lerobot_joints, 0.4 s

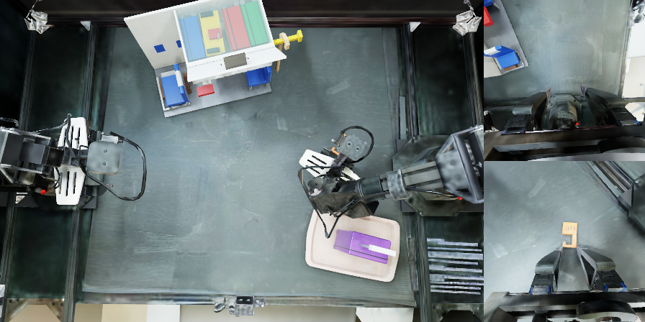R joints 12 16 37 -31 72 154, 50 -227 12, 59 -34 -73, -52 -86 -2, 28. L joints -10 -42 40 3 75 -11, -16 278 204, 0 -30 -95, -100 0 0, 62. Camera -112 0 867, 17 1 -99, 1 -100 -1
{"right_j1.pos": 12.5, "right_j2.pos": 15.6, "right_j3.pos": 36.6, "right_j4.pos": -31.3, "right_j5.pos": 72.1, "right_j6.pos": 154.3, "right_grip.pos": 44, "left_j1.pos": -9.6, "left_j2.pos": -42.3, "left_j3.pos": 40.5, "left_j4.pos": 3.4, "left_j5.pos": 75.1, "left_j6.pos": -10.8, "left_grip.pos": 99}

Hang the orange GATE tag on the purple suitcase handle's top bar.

{"right_j1.pos": 11.8, "right_j2.pos": 13.5, "right_j3.pos": 36.4, "right_j4.pos": -30.3, "right_j5.pos": 74.6, "right_j6.pos": 152.4, "right_grip.pos": 26, "left_j1.pos": -9.6, "left_j2.pos": -42.3, "left_j3.pos": 40.5, "left_j4.pos": 3.4, "left_j5.pos": 75.1, "left_j6.pos": -10.8, "left_grip.pos": 100}
